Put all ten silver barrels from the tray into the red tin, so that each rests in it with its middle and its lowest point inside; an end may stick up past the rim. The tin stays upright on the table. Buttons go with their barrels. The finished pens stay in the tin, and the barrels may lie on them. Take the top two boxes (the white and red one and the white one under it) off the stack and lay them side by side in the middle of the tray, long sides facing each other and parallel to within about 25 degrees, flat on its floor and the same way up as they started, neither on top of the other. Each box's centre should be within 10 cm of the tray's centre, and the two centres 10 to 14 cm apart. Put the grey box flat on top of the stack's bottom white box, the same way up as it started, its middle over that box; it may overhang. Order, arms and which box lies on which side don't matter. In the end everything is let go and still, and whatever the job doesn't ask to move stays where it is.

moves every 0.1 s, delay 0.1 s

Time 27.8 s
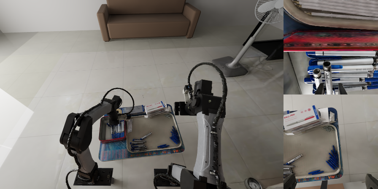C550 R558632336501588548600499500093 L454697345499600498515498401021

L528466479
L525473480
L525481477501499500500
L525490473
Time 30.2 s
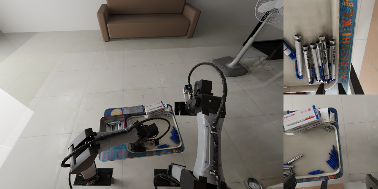C550 R558632336501588548600499500093 L498694304497600498507499400017

L511507500502498498494
L508507499502498499500
L506508498
L505509498
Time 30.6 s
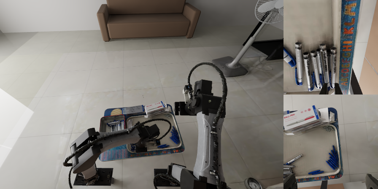C550 R558632336501588548600499500093 L500696303499600499507499400011

L505508498
L504506499
L503503499
L503501500
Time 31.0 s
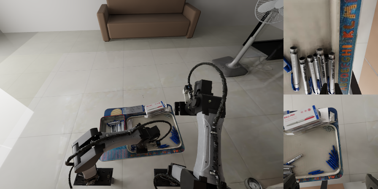C550 R558632336501588548600499500093 L501698303499600499508499400011

L502500500
L502500500
L502500499
hold
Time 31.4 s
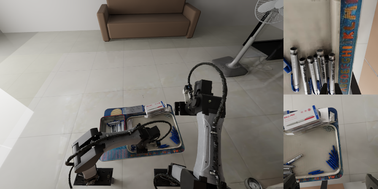C550 R558632336501588548600499500093 L501698303499600500508500400011

hold
hold
L499500502
hold
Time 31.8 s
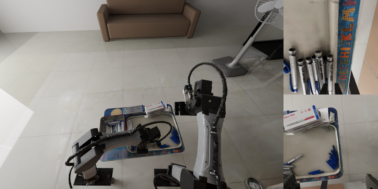C550 R558632336501588548600499500093 L502698302499600500509500400011

L502502502
L503504502
L505509502
L507512502
L506513502
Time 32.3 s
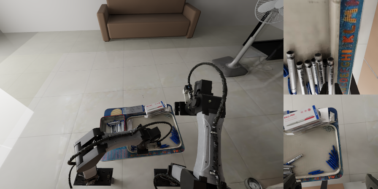C550 R558632336501588548600499500093 L502701303498600499509500400011

L504514501
L502511501
L502508501
L502505501
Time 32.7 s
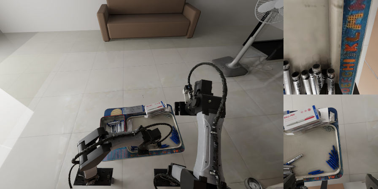C550 R558632336501588548600499500093 L503704303498600499509500400011

L502506501
L501506501
L501506500
L501506500500501499495
L500506500500501499495
L500506500500501499495
L500506501500501499495
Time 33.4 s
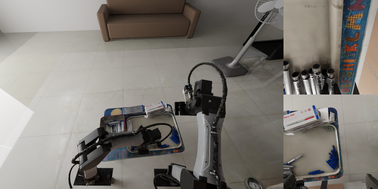C550 R558632336501588548600499500093 L503704302498600499509500400008

L500506501500501500495
L499489502501501500507
L497471502
L491461507
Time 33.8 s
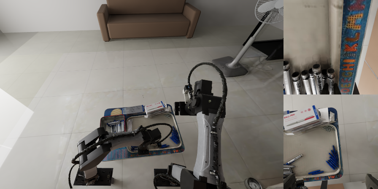C550 R558632336501588548600499500093 L503704302497600499509499400008

L484452512
L486461511
L488473507
L494485501
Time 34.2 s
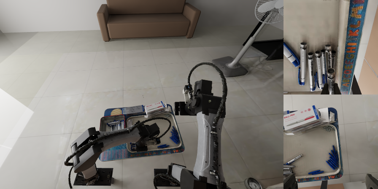C550 R558632336501588548600499500093 L500694306499600500511500401008

L497489500
L499489500
L500489501
L501489501
